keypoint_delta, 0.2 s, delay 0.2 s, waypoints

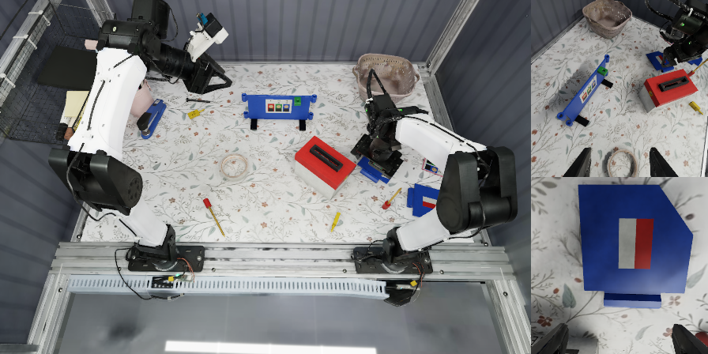R 302 777 457, 8 99 13, 76 2 -66, 79. L -106 513 539, 75 60 27, 43 -13 -90, 44. Camera 840, -1 88 47, 100 1 0

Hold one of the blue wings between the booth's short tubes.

R503507495497504491504498486 L501500500501500496498500504
